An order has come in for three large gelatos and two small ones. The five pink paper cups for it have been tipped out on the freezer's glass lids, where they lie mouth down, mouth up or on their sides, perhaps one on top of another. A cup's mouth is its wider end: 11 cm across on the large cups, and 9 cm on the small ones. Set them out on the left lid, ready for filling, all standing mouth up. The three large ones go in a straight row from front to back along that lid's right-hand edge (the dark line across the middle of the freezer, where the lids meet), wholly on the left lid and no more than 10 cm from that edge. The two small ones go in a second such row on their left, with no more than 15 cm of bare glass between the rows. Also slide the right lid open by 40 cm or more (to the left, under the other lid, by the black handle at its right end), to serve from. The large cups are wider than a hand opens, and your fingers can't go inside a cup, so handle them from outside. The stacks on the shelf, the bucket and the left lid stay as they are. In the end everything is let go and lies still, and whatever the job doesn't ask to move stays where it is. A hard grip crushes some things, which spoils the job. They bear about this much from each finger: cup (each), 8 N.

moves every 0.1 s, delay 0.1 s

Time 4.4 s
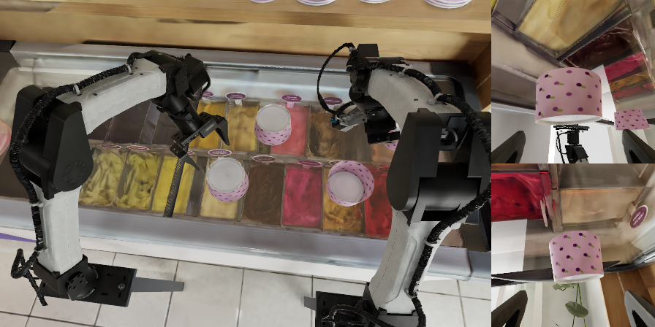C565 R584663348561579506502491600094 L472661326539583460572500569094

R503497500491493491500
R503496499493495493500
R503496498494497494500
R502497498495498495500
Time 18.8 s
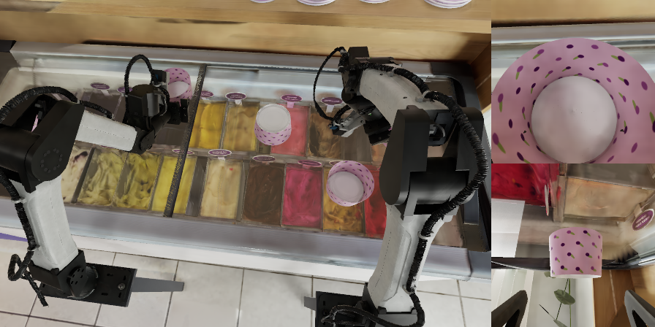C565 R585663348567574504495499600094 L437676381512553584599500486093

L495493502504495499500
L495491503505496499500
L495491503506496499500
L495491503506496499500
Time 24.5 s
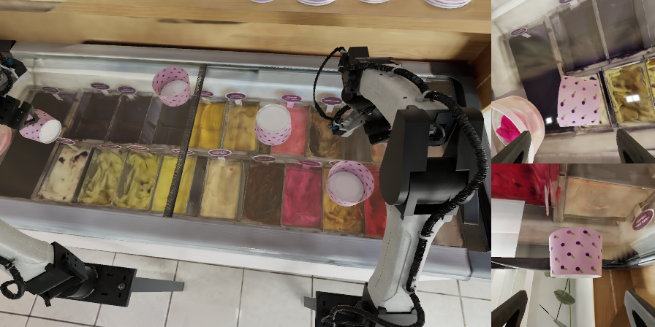C565 R585663348567574504495499600094 L348648352489592537590525464083

L503519489492503491500
L505518489493503492500
L505518490493503492500
L505518491493502492500
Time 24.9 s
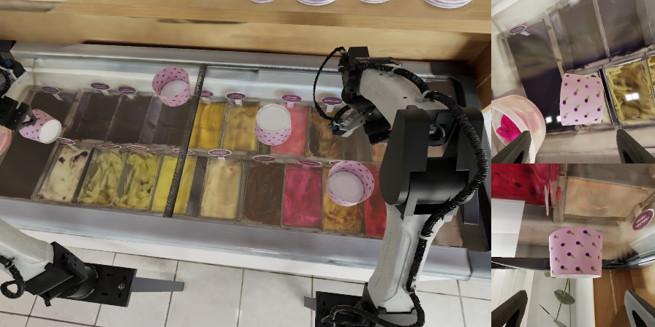C565 R585663348567574504495499600094 L347648352489593536590524463083

L505517491493502492500
L505515491494502493500
L505509492496501494500
L504503495498501497500
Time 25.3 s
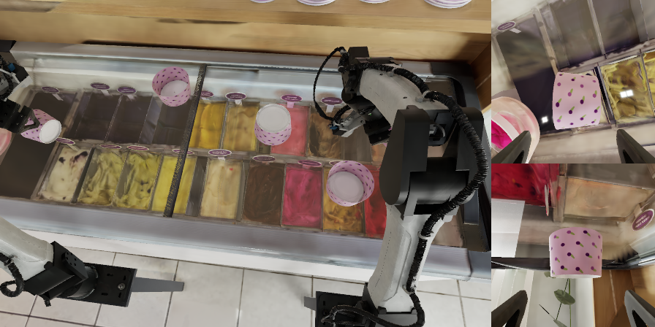C565 R585663348567574504495499600094 L348652350495595531590517461083

L502501498
hold
hold
hold
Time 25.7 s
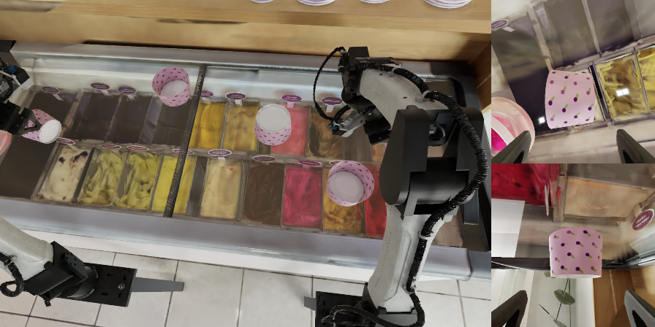C565 R585663348567574504495499600094 L348652350497595531590516460083

hold
R505504501
R509508501
R515513502
R518515503
R521516504
R517514504
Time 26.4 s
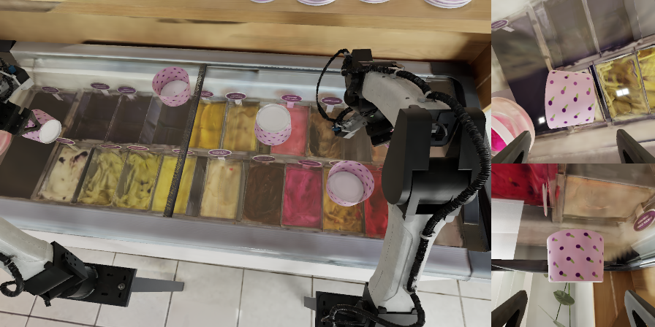C565 R588665348567574504495498600094 L348652350497595531590516460083

R514515503
R511515502
R511516501
R512516501
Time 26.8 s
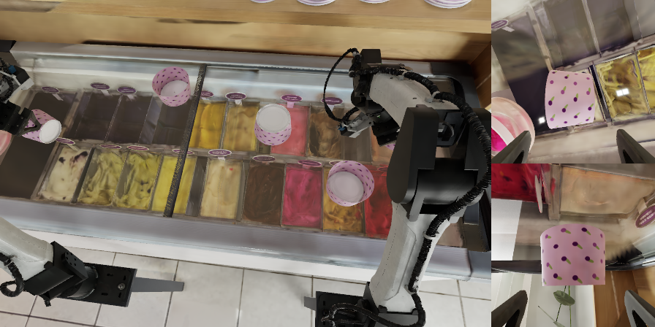C565 R591666349567574506495497600094 L348652350497595531590516460083

R511516501
R510516500497500501500
R510516499497500501500
R508516499497500501500
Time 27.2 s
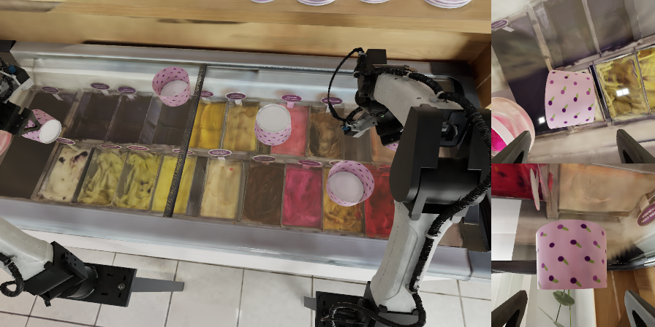C565 R594666349567574506495497600094 L348652350497595531590516460083

R506515499
R504514499497500501500
R503514499497500501500
R503514499497500501500
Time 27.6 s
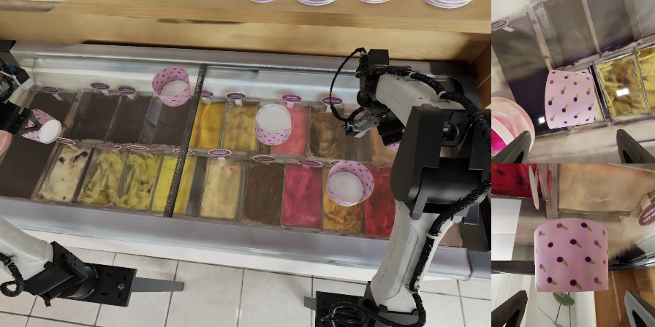C565 R594667349567574505495498600094 L348652350497595531590516460083

R503511499
R503505500
hold
hold
